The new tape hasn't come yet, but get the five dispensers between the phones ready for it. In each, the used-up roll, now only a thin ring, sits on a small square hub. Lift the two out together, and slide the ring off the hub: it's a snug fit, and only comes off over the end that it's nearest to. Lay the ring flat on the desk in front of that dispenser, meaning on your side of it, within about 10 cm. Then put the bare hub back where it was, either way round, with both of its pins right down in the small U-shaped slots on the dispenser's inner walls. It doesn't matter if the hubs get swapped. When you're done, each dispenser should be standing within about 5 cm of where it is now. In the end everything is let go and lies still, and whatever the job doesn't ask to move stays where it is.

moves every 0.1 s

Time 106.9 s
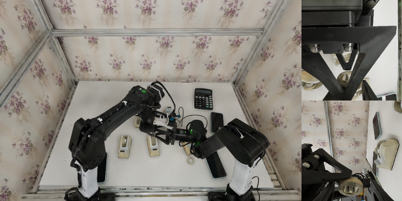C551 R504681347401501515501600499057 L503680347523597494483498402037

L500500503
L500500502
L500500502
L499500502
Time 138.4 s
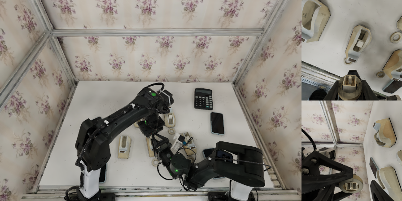C551 R501680342448501586502600499057 L500680343499600498586502551036

L503500498
L502500499
hold
hold
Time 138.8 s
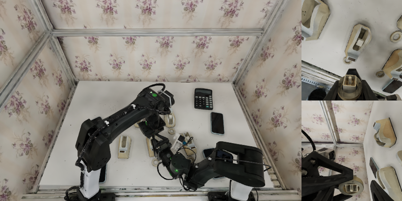C551 R501680342448501586502600499057 L500680342499600498586502552036

hold
hold
R500500500500500500469
R500500500500500500469
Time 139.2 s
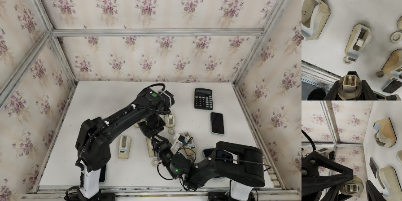C551 R501680342448501586501600499039 L500680342499600498585502552036

R500500500500500500484
R500501500500500499491
R500501500500500499491
R500501500500500499491
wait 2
L500500501501500499514
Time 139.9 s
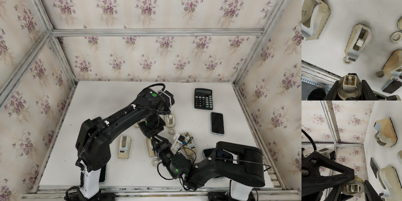C551 R501680342448501586501600499036 L500680342499600498585502552038

L500500501501500499509
L496500506503500496500
L491501511504500493500
L489501511505501493500
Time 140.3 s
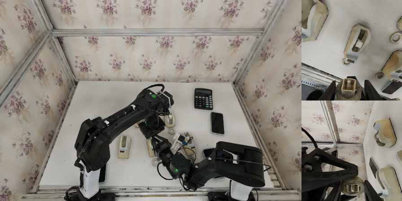C551 R501680342448502586502600500036 L500682343500600498585501552045

L490496512506501492500
L496493508505502493500
L499493504504502495500
L499495502502502496500
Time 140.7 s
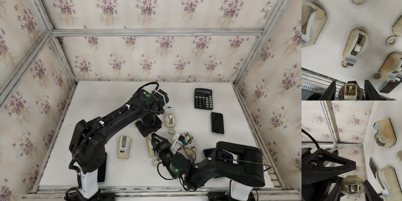C551 R501680342448502586502600500036 L498682346505600502585495552045

L498496501502501497500
L497496500
L496495499
L497495500
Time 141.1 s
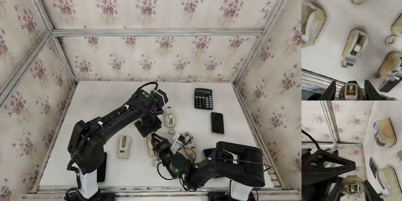C551 R501680342448502586502600500036 L498681346506600502585493552045

L498496501
hold
hold
hold
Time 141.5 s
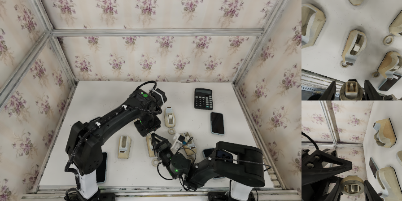C551 R501680342448502586502600500036 L498680346507600503585492551045

hold
hold
L502501498499500501483
L503500497499500501483
L506500494499500501491
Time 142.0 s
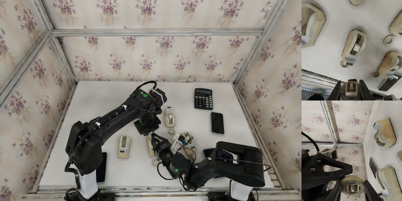C551 R501680342448502586502600500036 L498680346508600503585492551029

L509500491
L508500493
L506500494
L504499496500499500481
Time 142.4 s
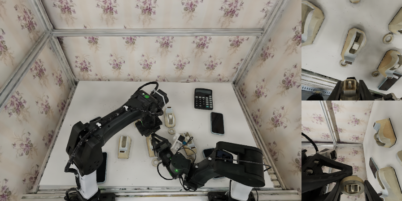C551 R501680342448502586502600499036 L499680345508600504586492551029

L503500497500499500481
L503500496499499501489
R502498501499501503490 L503500495499501500490
R501498500 L505499495498502500493
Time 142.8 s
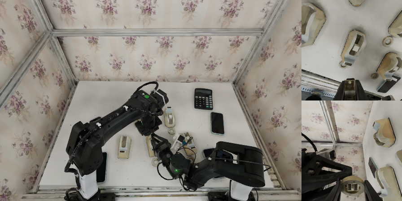C551 R501681341448502585503600499036 L498681346506600505584492553017

R501498500 L505499495499502500493
L505499495498502500493
L504500495
L504500495
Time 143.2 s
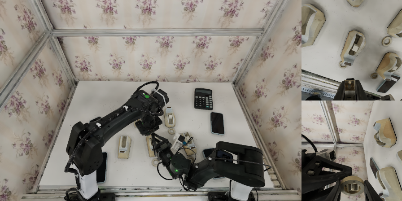C551 R501680342449501586501600499036 L499680346506600506585491553017

L503502495
L503503496
R502502496 L501503498
R504502493 L500503501
R507502489 L497503505
